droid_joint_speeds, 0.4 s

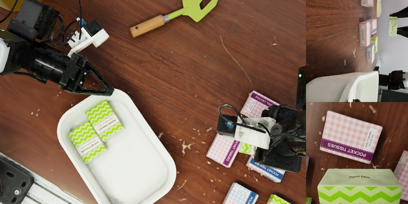R joints 21 106 83 -66 -8 -86, 314 -157 95, -5 13 -99, 96 29 -1, 41. L joints 2 95 36 -13 71 -13, 262 155 75, 12 -94 -32, -3 -33 94, 4. Camera 157 -6 760, 18 10 -98, 49 -87 0

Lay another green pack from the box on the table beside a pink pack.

[-0.32, 0.25, 0.18, 0.09, -0.01, 0.06, 0.70, 0.00, 0.00, 0.00, 0.00, 0.00, 0.00, 0.96]
